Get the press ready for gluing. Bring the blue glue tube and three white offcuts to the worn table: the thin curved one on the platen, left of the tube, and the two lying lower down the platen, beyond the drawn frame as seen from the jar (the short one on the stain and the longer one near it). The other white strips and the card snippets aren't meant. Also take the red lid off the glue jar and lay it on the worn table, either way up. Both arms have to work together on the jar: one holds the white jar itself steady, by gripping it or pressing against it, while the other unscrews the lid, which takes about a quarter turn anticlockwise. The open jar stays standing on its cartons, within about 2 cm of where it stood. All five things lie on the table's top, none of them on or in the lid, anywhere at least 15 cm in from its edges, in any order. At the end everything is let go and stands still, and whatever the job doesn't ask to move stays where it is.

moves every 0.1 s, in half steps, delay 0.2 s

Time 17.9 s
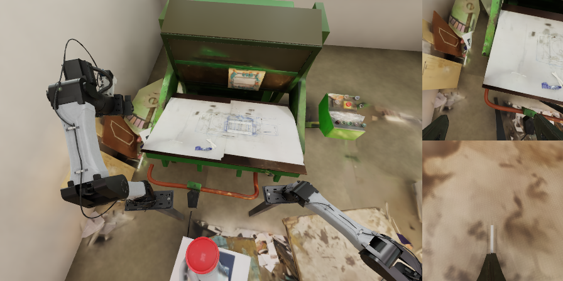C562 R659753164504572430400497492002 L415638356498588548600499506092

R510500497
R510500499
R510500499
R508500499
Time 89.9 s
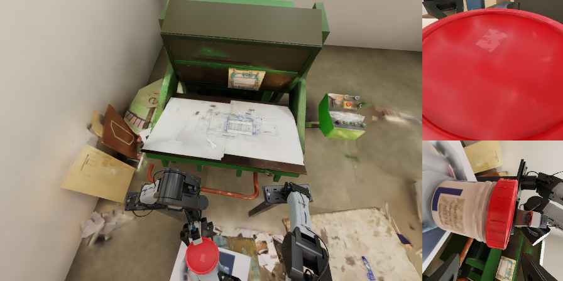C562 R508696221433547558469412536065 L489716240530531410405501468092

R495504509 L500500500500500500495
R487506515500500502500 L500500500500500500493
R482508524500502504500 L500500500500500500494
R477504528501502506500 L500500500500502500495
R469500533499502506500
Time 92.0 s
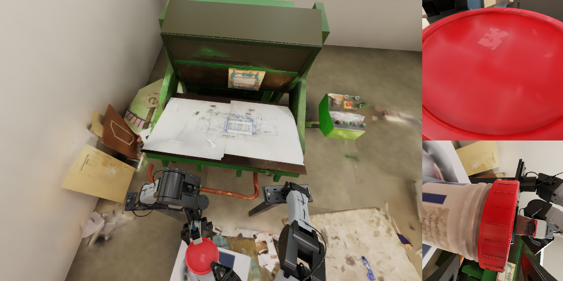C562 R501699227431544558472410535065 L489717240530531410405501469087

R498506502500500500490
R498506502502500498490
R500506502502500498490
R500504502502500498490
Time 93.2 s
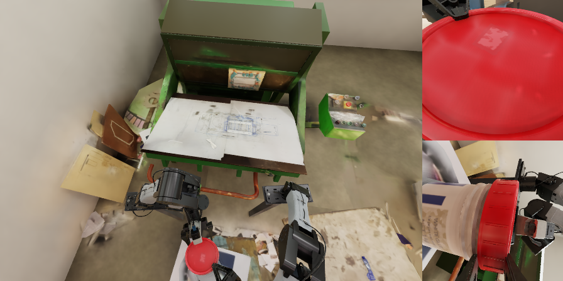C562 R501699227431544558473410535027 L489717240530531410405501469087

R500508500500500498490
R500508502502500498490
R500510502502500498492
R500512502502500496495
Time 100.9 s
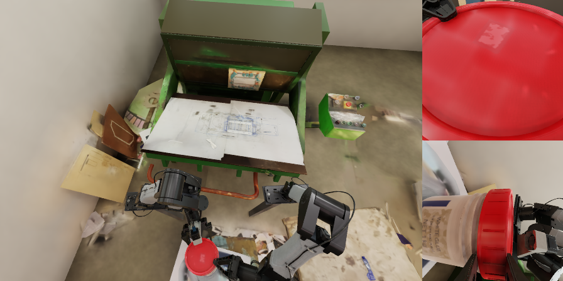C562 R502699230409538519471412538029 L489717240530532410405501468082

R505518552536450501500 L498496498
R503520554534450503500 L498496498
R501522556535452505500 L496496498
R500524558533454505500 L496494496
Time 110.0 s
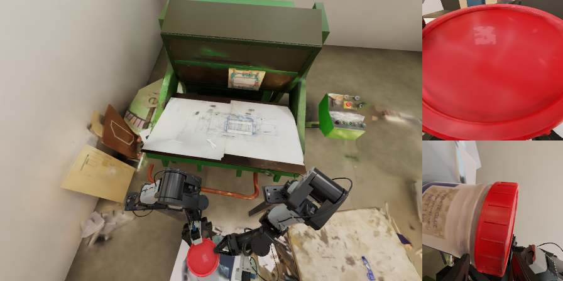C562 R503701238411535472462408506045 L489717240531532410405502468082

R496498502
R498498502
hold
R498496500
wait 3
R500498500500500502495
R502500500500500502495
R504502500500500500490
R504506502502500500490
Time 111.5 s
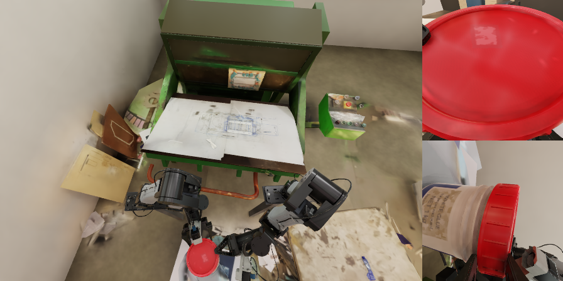C562 R503701237411535471462408506030 L489717240531532410405502468082

R502500504500502500495
R502500504500502500495
R502500504500502500495
R500500504500502500505
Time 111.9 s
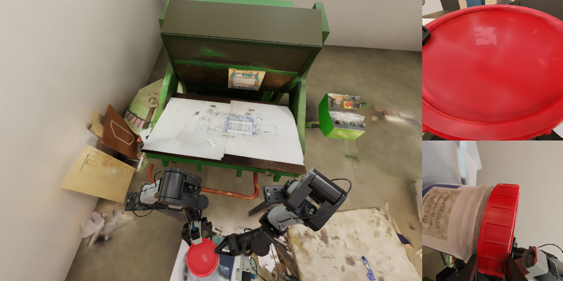C562 R503701237411535471462408506029 L489717240531532410405502468082

R500500504
R500500504
R500500504
R500500504
R500500504
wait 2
R499500506 L500502500500500500505
R499500508
R497500510
R497500510
R495500513500494500500
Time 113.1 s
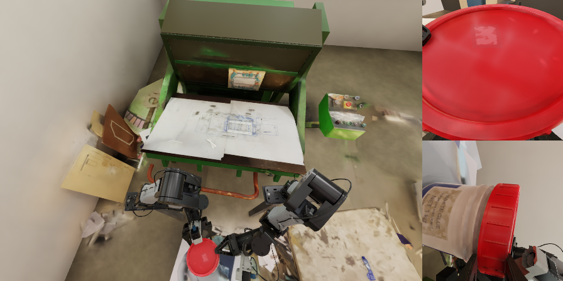C562 R503701238411534471462408506029 L490717241531532410405502468079

R495502515500488502500
R494502517500478504500
R490504519501470506500 L498500496
R486506521503462508500 L496500496
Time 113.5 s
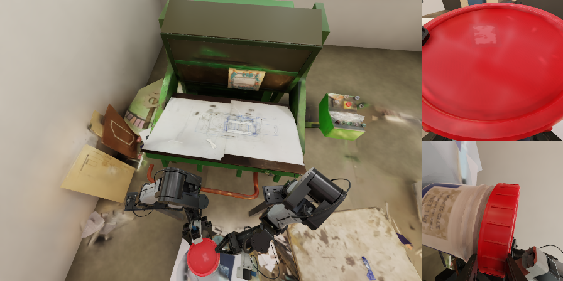C562 R504701239412534467462408506029 L490717241532532411406502467078

R486506521505456508500 L496500496
R486506519505452510500 L496500496
R486506519505452512500 L496500496
R487506515505452512500 L498500496
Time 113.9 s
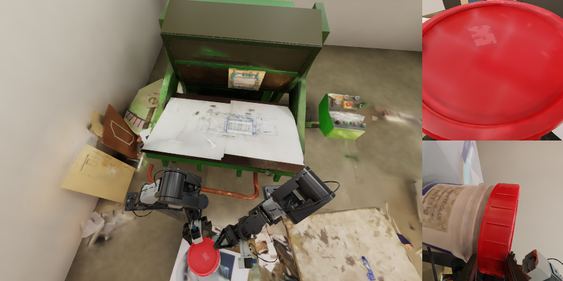C562 R503701241420530449464407502029 L490717241532532411406502467078

R485504513503454512500 L496500496
R487502509503462510500 L496500496
R489502507503470510500 L496500496
R492500503503480508500 L495500494
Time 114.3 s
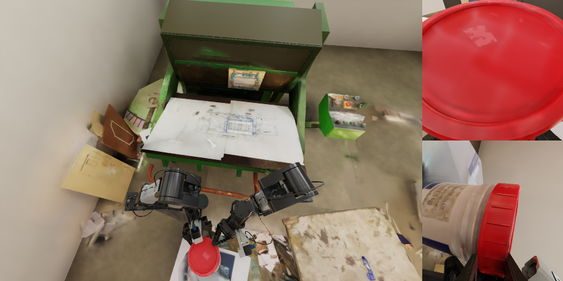C562 R501702243433527431468406495029 L490717241532532411406502467078

R492500503501488506500 L495500494
R492498503500492504500 L495500494
R490500505 L496498496
R490498505 L498498496
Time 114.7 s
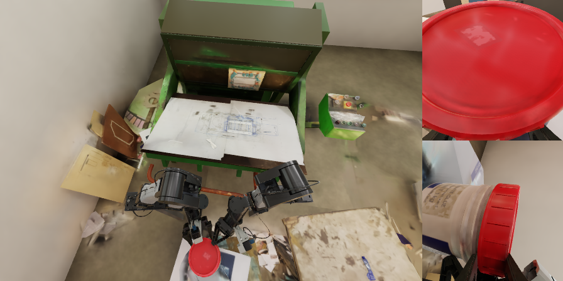C562 R501702244438526426471405491029 L490717241532532411406502467078

R492498503 L497498494
R494498501 L497498494
R494498501 L498498496
R494498501 L498498496
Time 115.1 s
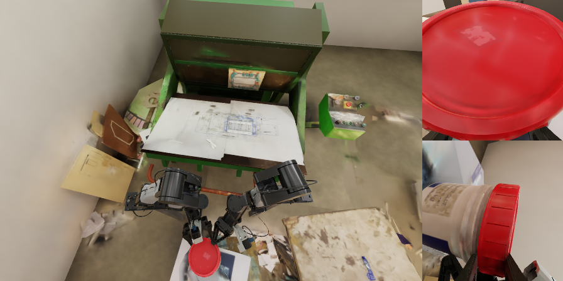C562 R501702244440526424471405491029 L490717241532532411406502467078

R496498500 L498498496
R496498500 L498498496
R496498502 L498498498
R496498502
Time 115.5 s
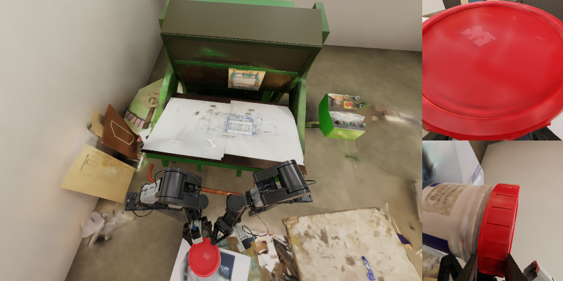C562 R500702244440525424472405490029 L490717241532532411406502467078

R496498502
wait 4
R498498502500502500518 L498498498500502500514
R498496504500502500518 L498498498500500500510
R509496507498502500510
R524496504496500502500 L507500505
R547498510496512498500 L507500505
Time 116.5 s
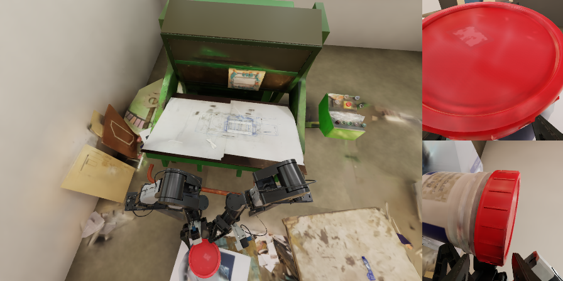C562 R498702246437526427472405491045 L489717240529532410405501469089

R570512513497522490500 L507500505
R574516493498540482500 L507500505
R567508468500554480500 L505500506
R549494461498570484500 L506500503
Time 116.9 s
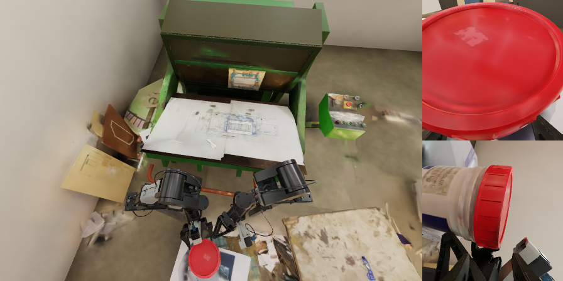C562 R503701249429523433474404494045 L489717240529531410405501469089

R528484475499584488500 L508502501
R513482487497594490500 L510502501
R500462482492598499500 L510500499
R494450476486598505500 L510500499
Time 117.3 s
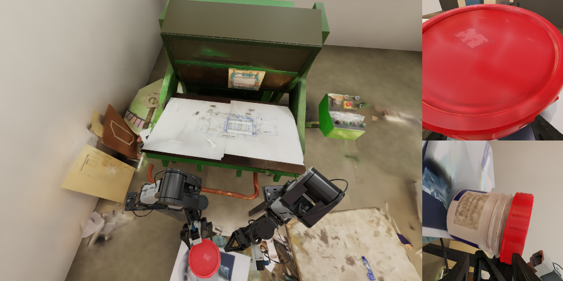C562 R514705238419538456460408493045 L489717240530531410405501469089

R493446473483596510500 L512500499
R489444465477592514500 L512498497
R488454455473588515500 L514498497
R485468445469584517500 L514498497
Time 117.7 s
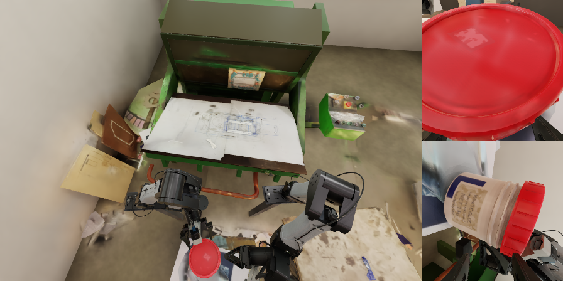C562 R513703234411546503454411500045 L489717240530532410405501469089

R482476433462582522500 L514498497
R470492439456576524500 L514498497
R461506451456570524500 L514496497
R466518477460552520500 L512498497
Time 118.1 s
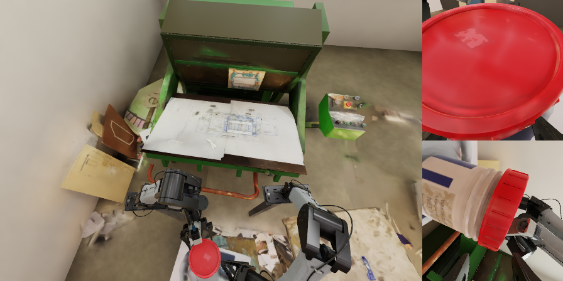C562 R509697228421542545457410509045 L489717240530532410405501468089

R472528501467534513500 L510498499
R491526507482518506500 L508498501
R499526506492508499500 L506498501
R501526506 L504500504
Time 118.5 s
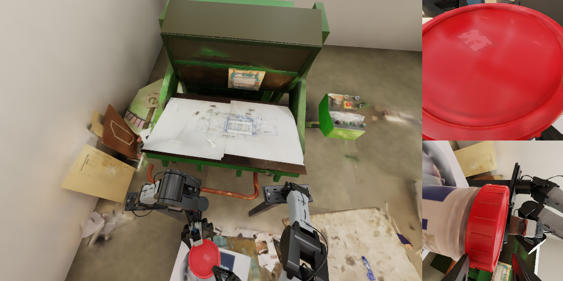C562 R502696225430543557472410532045 L490717239530532410405501469089

R503524508 L503504506
R505524510504504496500 L503504506
R505524510504504496500 L503504506
R505524510502504496500 L502504504
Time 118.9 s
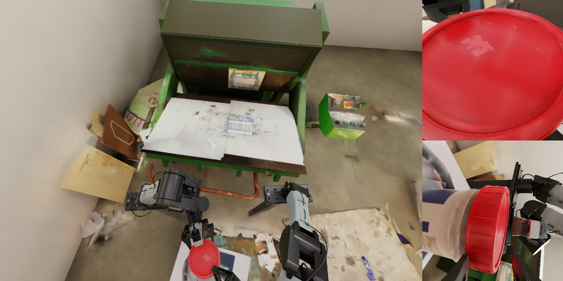C562 R502696225430543557473410536045 L490716239530531410405502469089

R503524508502502496500 L500504504
R505524510503502494500 L500504504
R505522510505502493500 L500504502
R505522510505502493500
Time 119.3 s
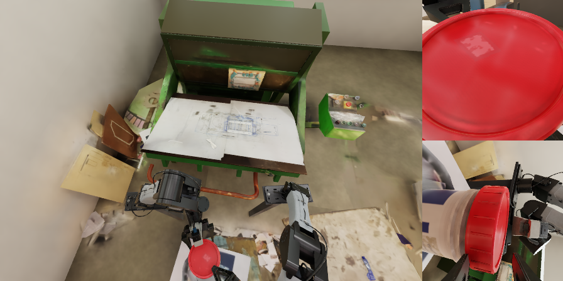C562 R502697225430543557474411536045 L490716239530531410405502469089

R505520508503502494500
R505512506
R506496497
R504492496
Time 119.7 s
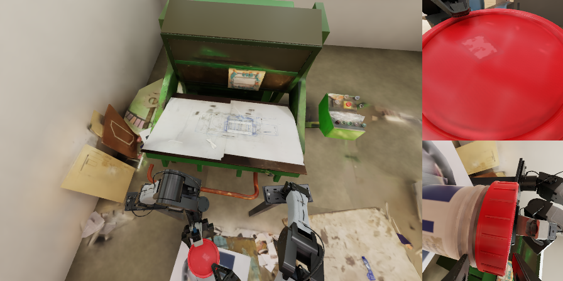C562 R502700226432544559472411535045 L490716239530531410405502469089

R501490494
R501490494
R502490496
R502490496
R502490496
R502490496
R502490496
R500490496
R500490496
R500490496
R499492494498496502495
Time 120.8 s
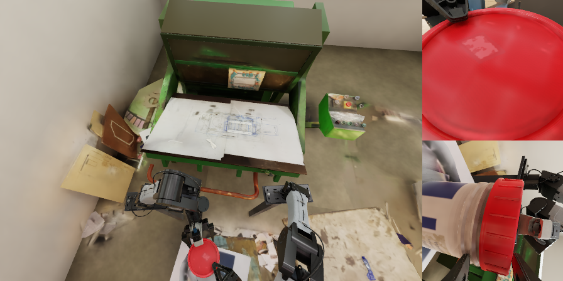C562 R502701227433545560471411535045 L490716239531532410405502469089

R501494490498496504495
R501492492
R499488494
R499488494
R499490494
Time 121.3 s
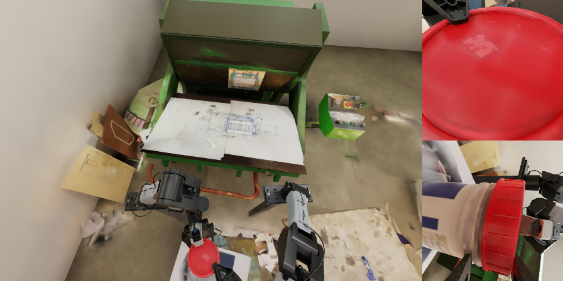C562 R502701227433545559471411534041 L490716239531532410405502468089

R499490494
R500488496
R500488496
R500490496
R500492496
R500496496
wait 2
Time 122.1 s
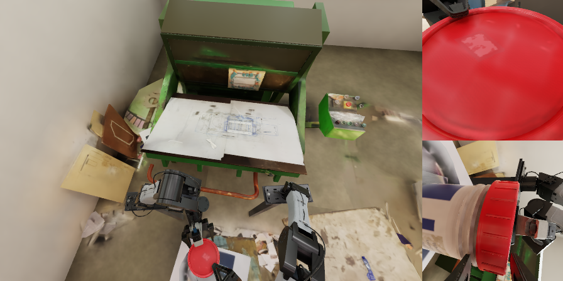C562 R502700226431543558472410534041 L490717239531532410405502468089

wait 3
R504500496498500498495
R507500493498500498495
R505500493498500498495
R504500496498500500495
R502500498498502500495
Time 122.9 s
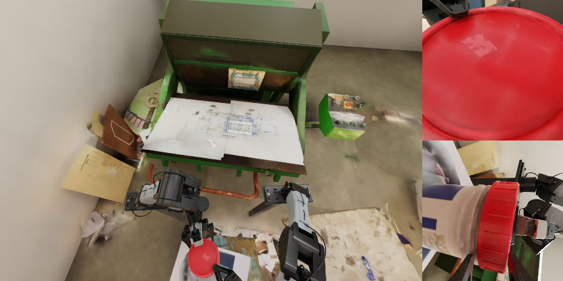C562 R502700226431543558472410534036 L490717239531532410405502468089

R500500498498502500495
R500500498498502500495
R500500498498502500495
R500500498496502500495
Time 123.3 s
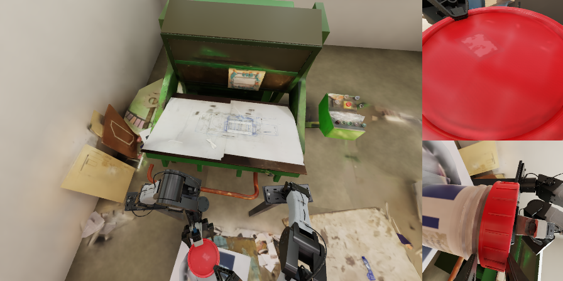C562 R503700225431543558472410534029 L490717239531532410405502468089

R500502498496502500495
R500502498498502500495
R500504498498502498495
R500506500498500498495
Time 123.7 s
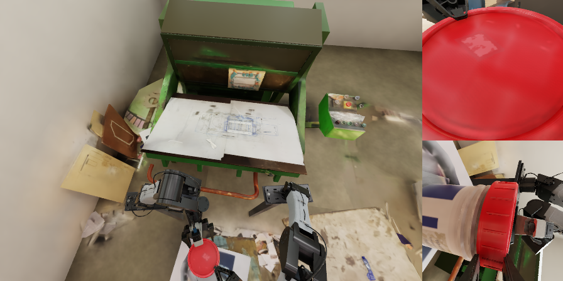C562 R503699225431543558472410534023 L490717239531532410405502468089

R502508502500500498495
R502508504502500496495
R502508504502500496495
R502508504502500496495
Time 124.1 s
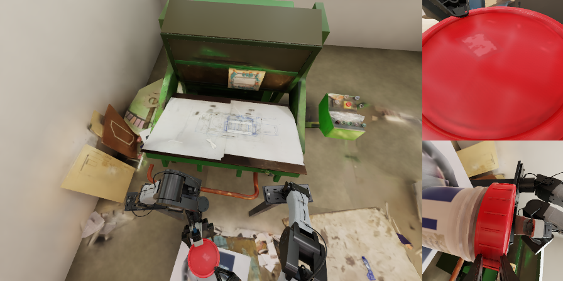C562 R502699225430543557473410535018 L490717239531532410405502468089

R502508504502500496495
R502510504502500498508
R502510504
R502510504
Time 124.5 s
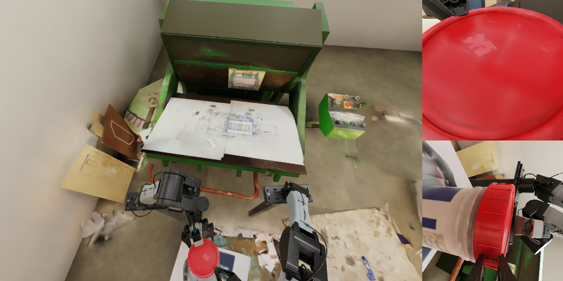C562 R502698225430543557473410535015 L490717239531532410405502468089

R502510504502502498523
R502510504502502498523
R500504504502500500511
R496500502
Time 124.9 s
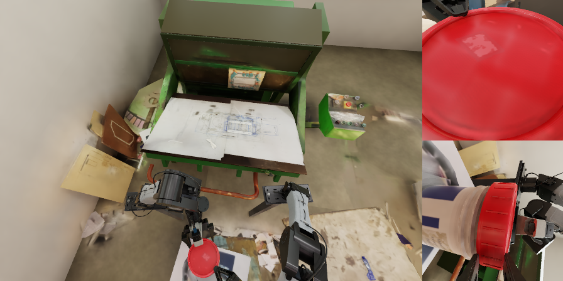C562 R503699225431545557471411536032 L490717239531532410405502468089

R496496502
R496494500
R494494501
R492496501
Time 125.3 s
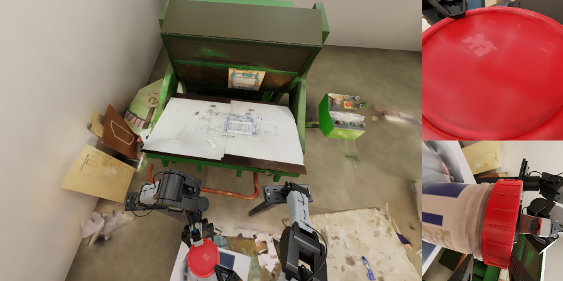C562 R503700225432546557471411536037 L490717239531532410405502468089

R490498503
R492500505
R496500504
R497500506
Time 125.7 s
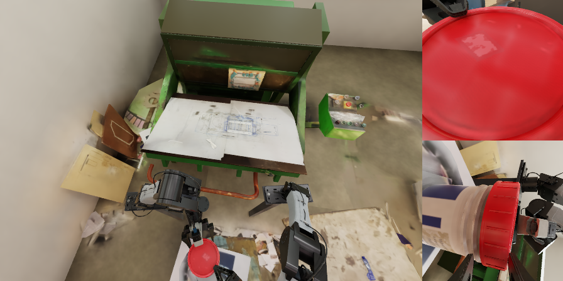C562 R503700225431545557472411536037 L490717239531532410405502468089

R496498504
R496498504
R496498504
R496498504
R496498502
R498496502
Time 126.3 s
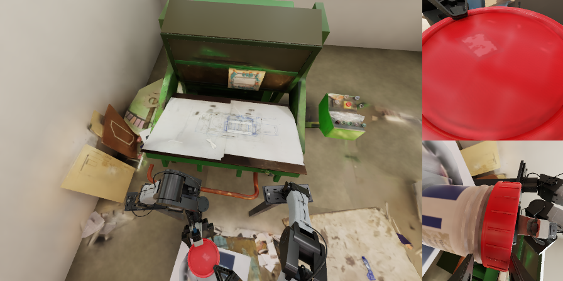C562 R503700225431544557472411535037 L490717239531532410405502468089

hold
hold
hold
R498496500500500500495 L500500500500502500495
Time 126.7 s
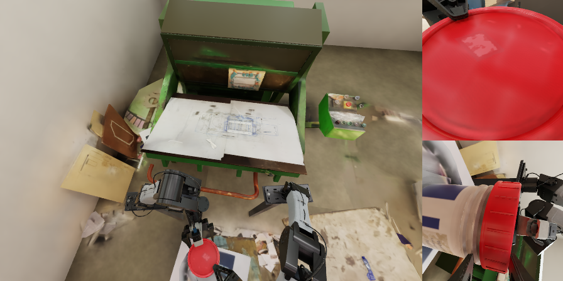C562 R502700226431544557471410534037 L490717239531532410405502468089

R498494502500500500495 L500500500500502500495
R498494502500500500490
R498494500500500500490
R500496500498500500490
R500496500498502500490
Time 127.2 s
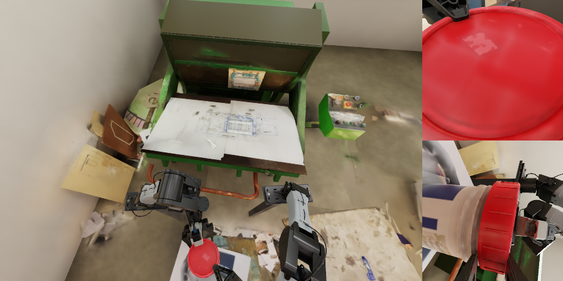C562 R502700226431543557471410533029 L490717239530532410405502468085

R500496500498502500495 L502496498
R500496498496502500495 L502494498
R500496498496502500495 L502494498
R500496498496502500505 L502494498
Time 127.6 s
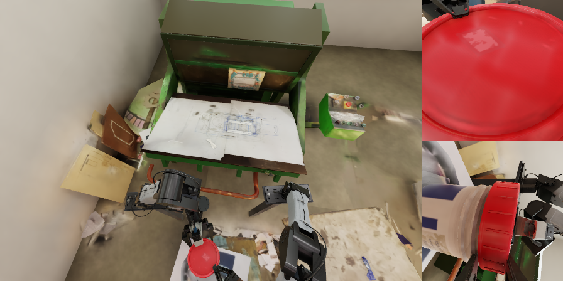C562 R502700226431543557471410533029 L490717239530533410405501468084

L502494498
L502494498
L502494498
L502494500
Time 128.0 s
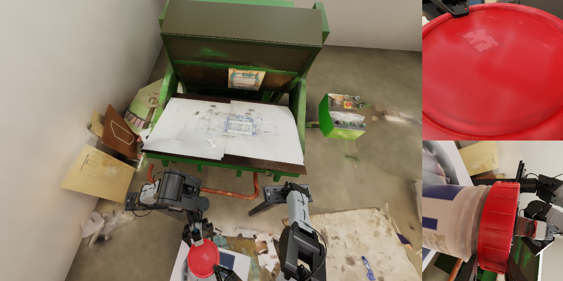C562 R502700226431543557472410534029 L490717239530533410405501468084

L502496500
hold
hold
hold
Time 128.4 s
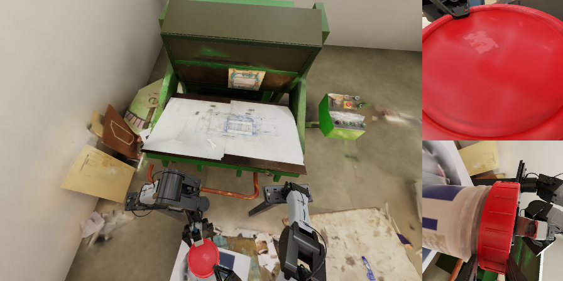C562 R502700226431544558472410534029 L490717239530532410405501469084

hold
R498500504
R499500508
R497500512
R498502518
R500502518502494502500
R502504520504488502500
R504504524504478504500
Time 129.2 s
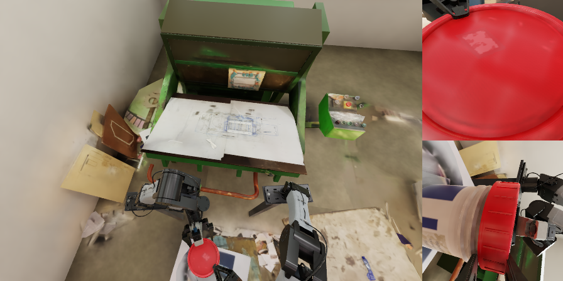C562 R502700226431545556471411536029 L490717239530532410405501469084

R506506526508470503500
R511508531512462503500
R515510535518458500500
R518514539526454498500
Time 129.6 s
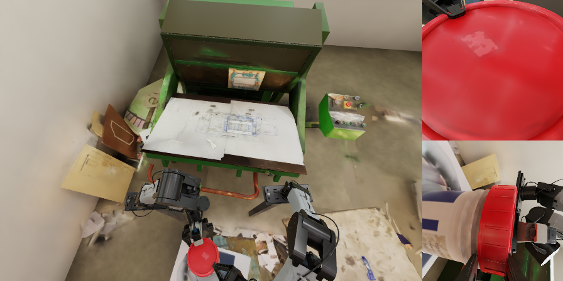C562 R502699227422544544473412540029 L490717239529532410405501469084

R518518540532452497500
R516520543536450495500
R514522545538450496500
R514522543538454496500
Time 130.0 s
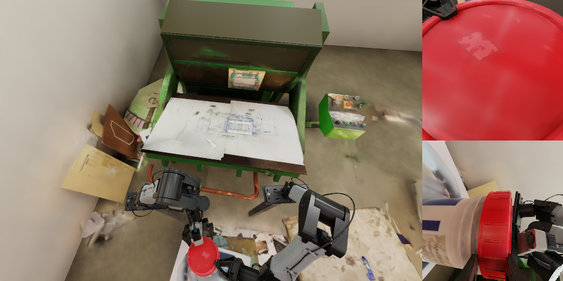C562 R503698229410539522472413540029 L490716239530532410405502469084

R512524541540458498500
R509522535538466498500
R509522535534476499500
R507520533530488499500
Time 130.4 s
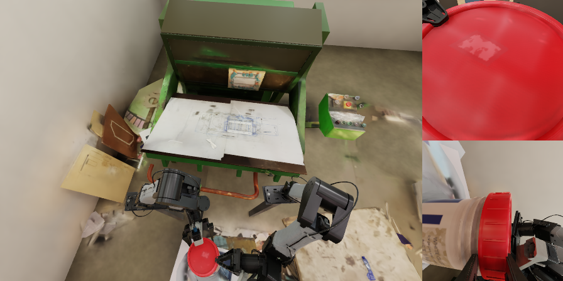C562 R504699231407536500466411530029 L490716239530531410405503469084

R505518532526494500500
R505518532524500500500
R505518532522502500500
R503518532520502500500
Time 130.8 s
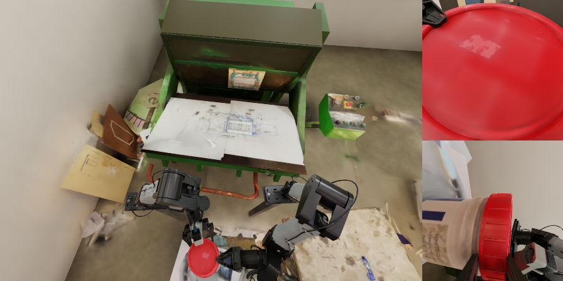C562 R504699231407536493464410523029 L490716239530531410405502469084

R503516532518504498500
R503514530516506498500
R500512526514506499500
R500510524510508499500
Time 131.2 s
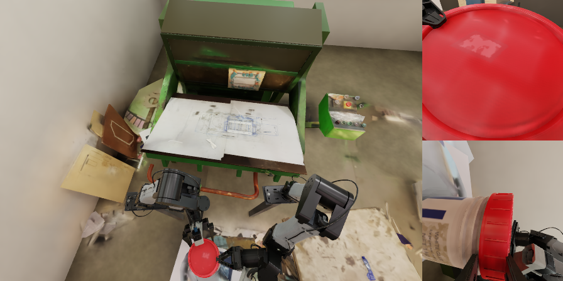C562 R505699231407536492463409519028 L491716239530532410405501469084

R500510522508508501500
R498508522508508501500
R500510522508508499500
R500510522508508499500
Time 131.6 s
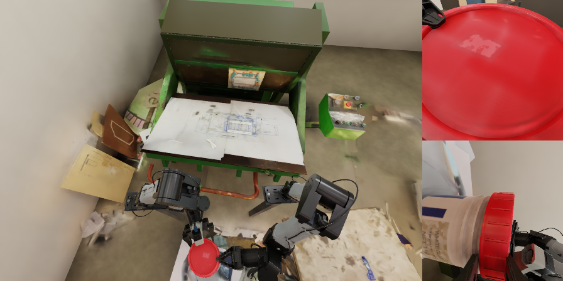C562 R505700231407536492463409517028 L491716239530532410405501468084

R498508520506508499500
R498508520506508499500
R498508520506508499500
R498508520506508501500
R498508518504508500500
R500508518504508500500
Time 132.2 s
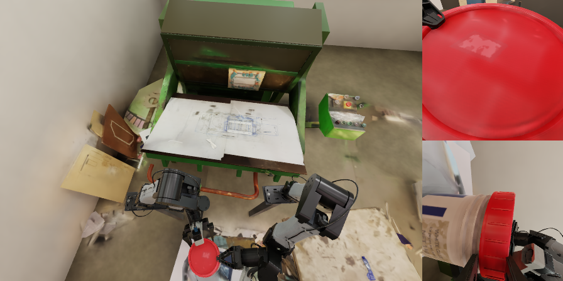C562 R505700232407536492463408516028 L491717239531532410405501468084

R498506516502508500500
R499506514502508500500
R499506514502508500500
R497506514500508500500
R497506514500508500500
R499506514502506500500
R497506514502506500500
R499506514502506500500
R499506514500506500500
R499506514500508500500
R501504506502504500514
R502502500500502500514
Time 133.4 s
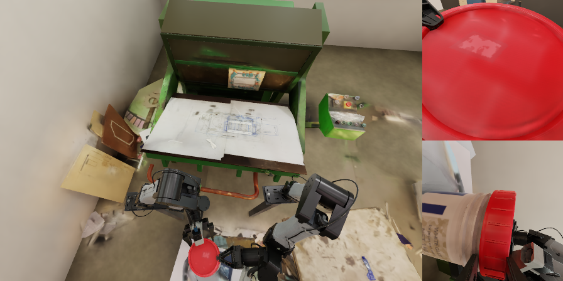C562 R505700232407536493463408515029 L491717239531532410405501468084

R510494481494504501508
R519484448484502500500 L496498496
R532478431476514498500 L496498496
R537462408464526503500 L496498496
